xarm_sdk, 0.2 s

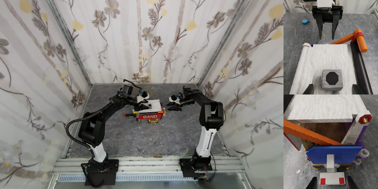R 381 -166 120, -4 86 -51, 100 5 0, 38. L 351 13 198, 6 -88 -47, -100 -7 -1, 50. Camera -127 63 893, 64 -2 -77, -1 -100 1
right.set_servo_cartesian([381.1, -166.4, 120.3, 179.5, -59.1, 93.5])
right.set_gripper_position(344)
left.set_servo_cartesian([351.1, 13.2, 197.7, -179.3, -61.9, -86.8])
left.set_gripper_position(450)

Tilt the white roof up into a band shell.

right.set_servo_cartesian([381.1, -166.4, 120.4, 179.4, -59.1, 93.6])
right.set_gripper_position(342)
left.set_servo_cartesian([353.9, 4.7, 190.5, -179.5, -61.9, -86.2])
left.set_gripper_position(459)
